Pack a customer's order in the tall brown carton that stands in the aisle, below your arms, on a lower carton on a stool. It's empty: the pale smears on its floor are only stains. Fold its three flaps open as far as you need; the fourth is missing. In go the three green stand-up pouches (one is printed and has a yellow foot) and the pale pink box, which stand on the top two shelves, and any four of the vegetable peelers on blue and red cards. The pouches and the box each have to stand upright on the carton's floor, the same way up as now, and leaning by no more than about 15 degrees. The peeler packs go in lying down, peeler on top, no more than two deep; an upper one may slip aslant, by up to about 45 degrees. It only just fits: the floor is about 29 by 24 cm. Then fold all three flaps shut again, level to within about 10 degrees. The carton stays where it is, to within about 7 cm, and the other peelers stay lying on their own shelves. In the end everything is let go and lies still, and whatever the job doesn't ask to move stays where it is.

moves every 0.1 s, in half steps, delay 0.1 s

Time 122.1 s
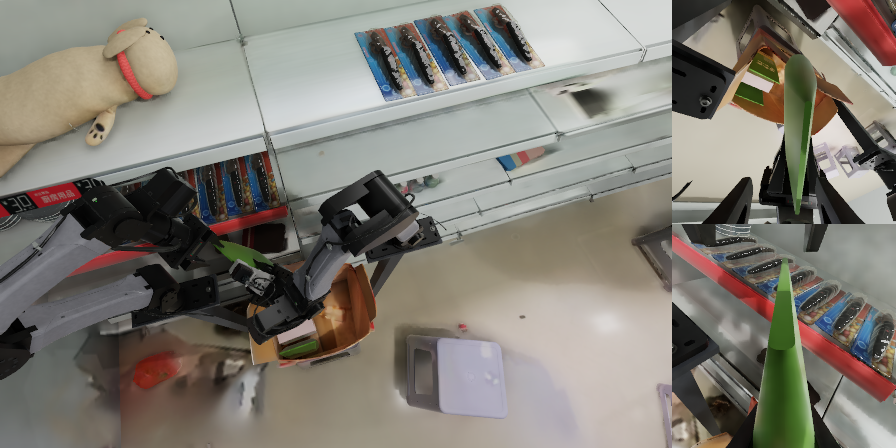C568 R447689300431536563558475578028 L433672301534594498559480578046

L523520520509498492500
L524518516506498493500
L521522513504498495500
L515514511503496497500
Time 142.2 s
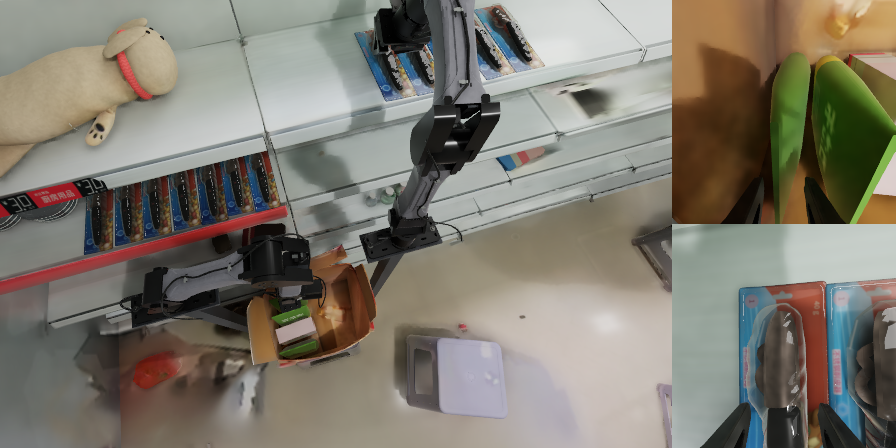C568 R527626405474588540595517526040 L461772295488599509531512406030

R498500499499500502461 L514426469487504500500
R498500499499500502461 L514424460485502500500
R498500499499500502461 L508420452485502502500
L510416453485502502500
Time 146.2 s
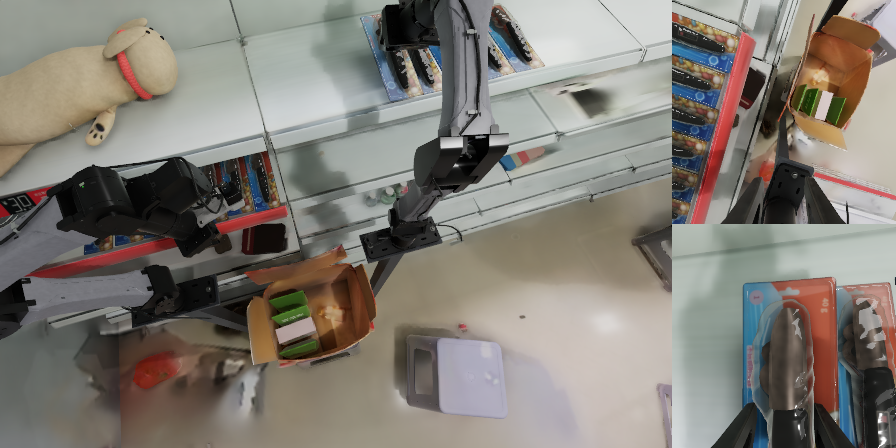C568 R528616399473581552595514527040 L438652306526595517558499419030

L471440487510504486500
L474444488510506486500
L478452489510506486500
L482458490510506488500
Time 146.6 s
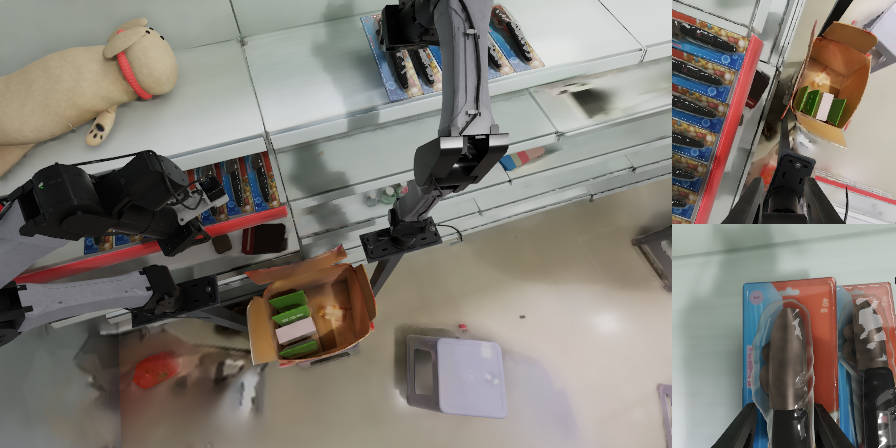C568 R528616399473581552595514527040 L434646305528594520560499420030

L485460489510506488500
L486460490510506486500
L488460492510506486500
L488460492510506486500
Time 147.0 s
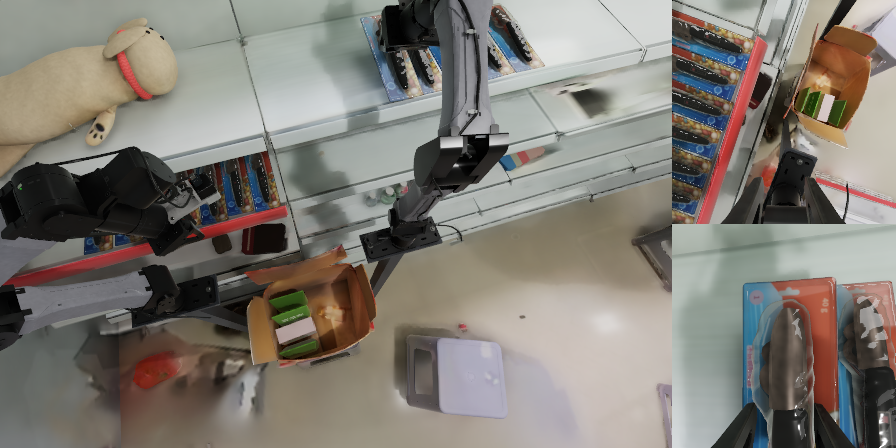C568 R528616399473581552595514527040 L432643305529593522560500420030

L490464491510506488500
L495470490508506488500
L497474491507508490500
L498474491507508490500
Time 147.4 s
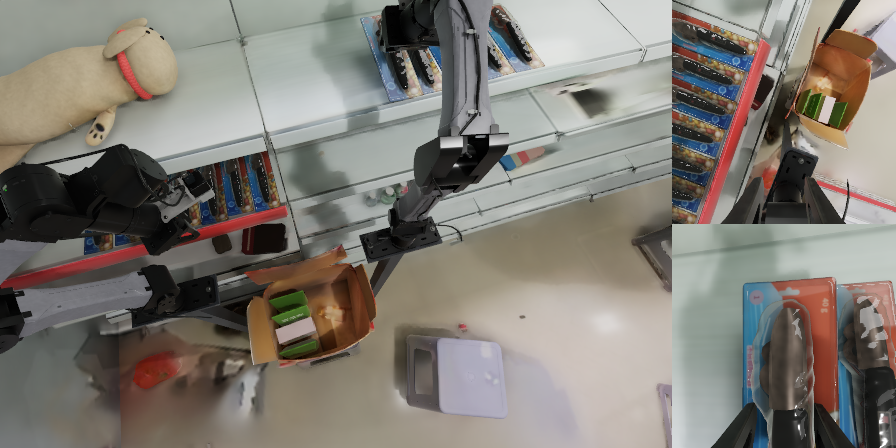C568 R528616399473581552595514527040 L431642305530593523561500420030

L498474491507508490500
L498476491507506490500
L500480492505506489500
L500488494502504492500
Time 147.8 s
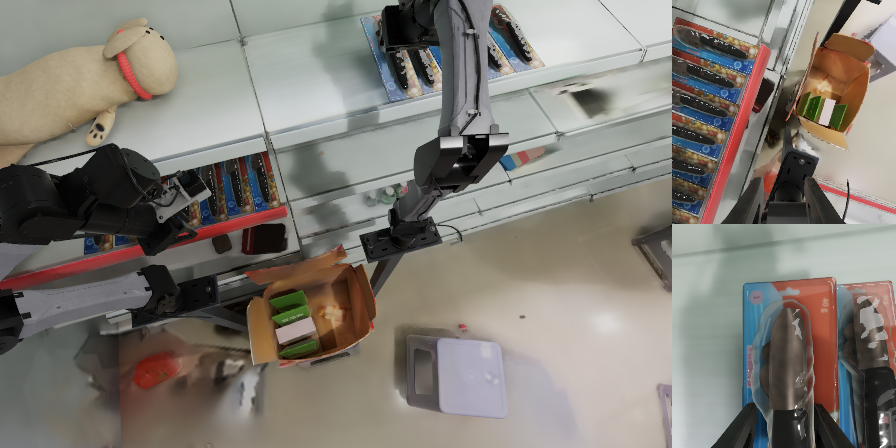C568 R528616399473581552595514527040 L431639304533591525560501420030

L504494495
L505498497
L503500497
hold
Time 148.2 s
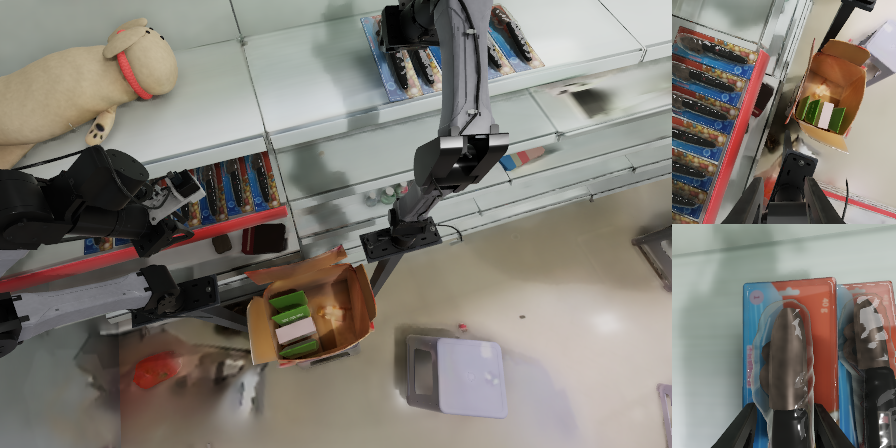C568 R528616399473581552595514527040 L431638304535590525558500419030

hold
hold
hold
hold
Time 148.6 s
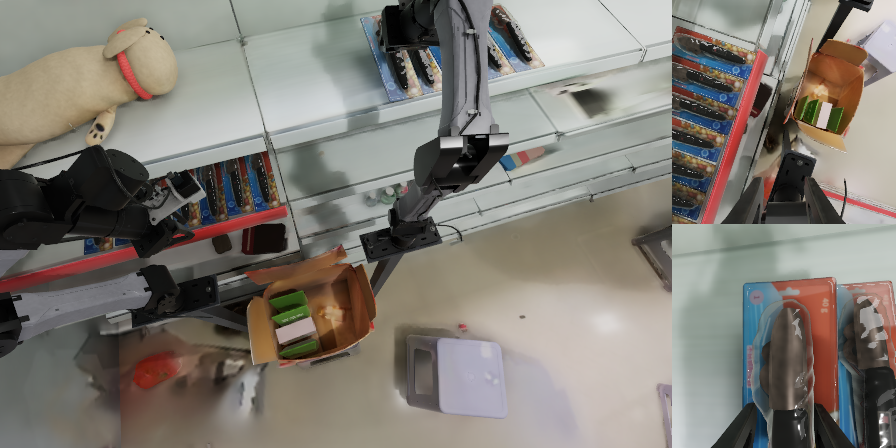C568 R528616399473581552595514527040 L431638304536590525558499419030

R490490472504492495490
R479480446509482490490
R474474425513476485490
R467478415513470483490
R470492414510468482490
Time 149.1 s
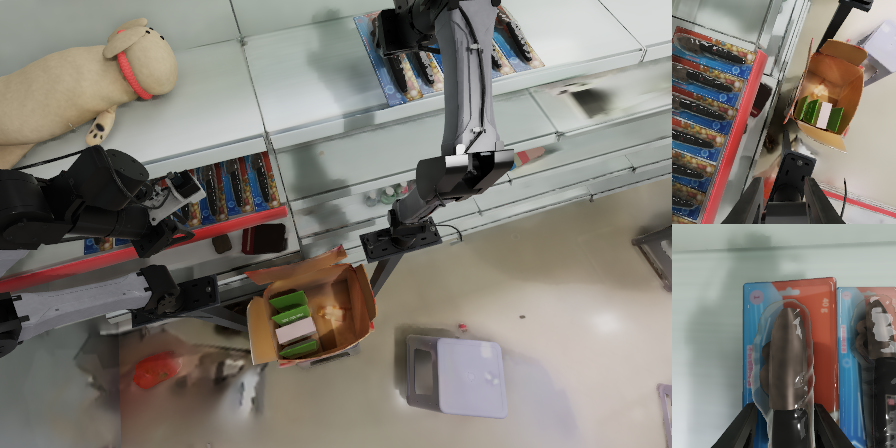C568 R524610390470576557592508538040 L431638304536590525558499419030

R473506425505470483490
R472514427503468484490
R471516424502466486490
R474516434502470488490
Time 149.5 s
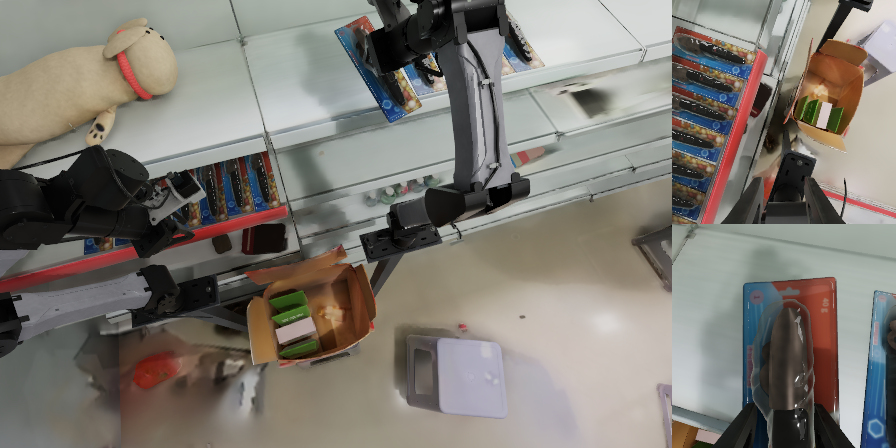C568 R517609378463574555583501555040 L431638304536590525558499419030

R473516429503468489490
R472518427503466489490
R477520439502470488490
R479522437501468490490
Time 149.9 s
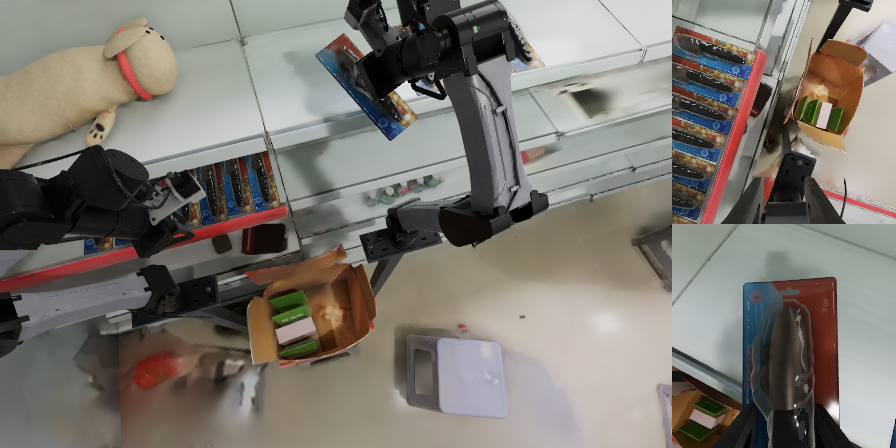C568 R511610366453573550570497571040 L431638304536590525558499419030

R480526435501464490490
R485526447501470490490
R482524440503466490490
R480528435502462492490
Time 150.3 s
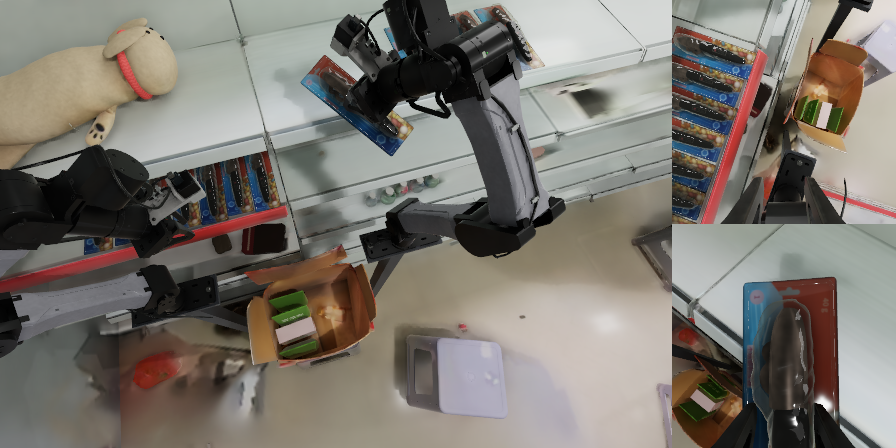C568 R507612356446572543556493582040 L431638304536590525558499419030

R483526451500470492490
R485526452502470492490
R481528446502464494490
R474540434502454492490
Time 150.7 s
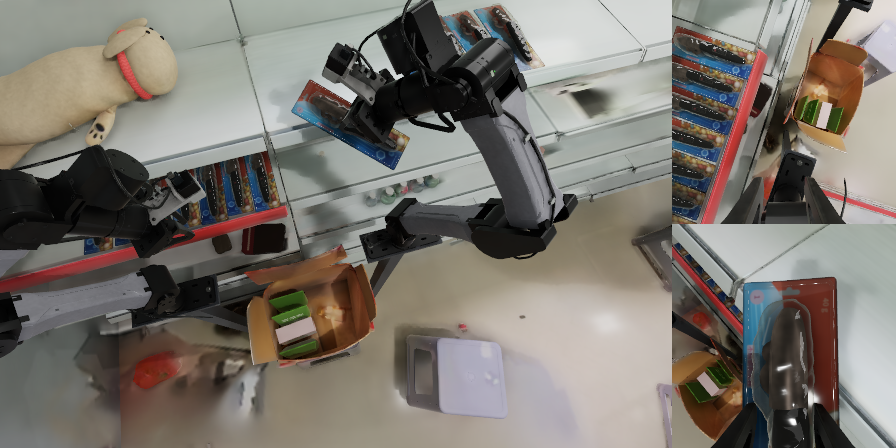C568 R504616347440573533540492591040 L431638304536590525558499419030

R472540433504452495490
R469542436504452495490
R465546442504454493490
R473532465504470495490
